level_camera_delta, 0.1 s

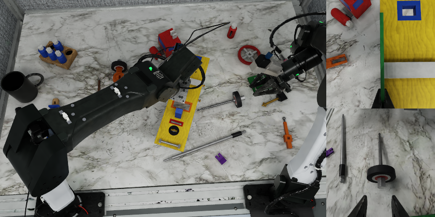R 287 716 359, -72 64 -25, -12 25 96, 33. L 23 656 342, 15 87 47, 95 -1 -30, 4. Camera 790, -1 93 38, 100 1 0

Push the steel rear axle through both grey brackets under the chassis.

R495499498499496500501 L500500500500500500496
